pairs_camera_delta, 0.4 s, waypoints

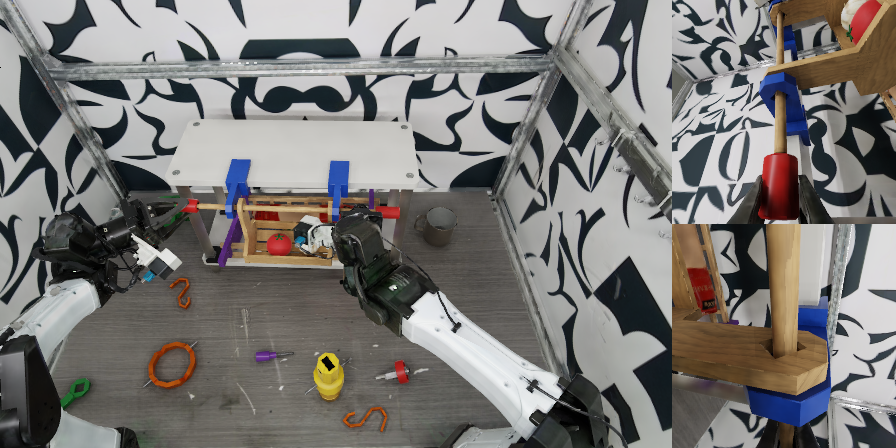R 45 -24 735, 4 -59 81, 1 -81 -59, 9. L -282 -31 738, 89 -41 20, -1 43 90, 24. Camera 889, -1 -63 -77

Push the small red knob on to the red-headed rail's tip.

R: position x=-16 y=+0 z=+0 rotation rx=+0.0 ry=+0.1 rz=-0.2 grip=-9 | L: position x=+20 y=+3 z=+0 rotation rx=-0.3 ry=+0.6 rz=+0.9 grip=-24
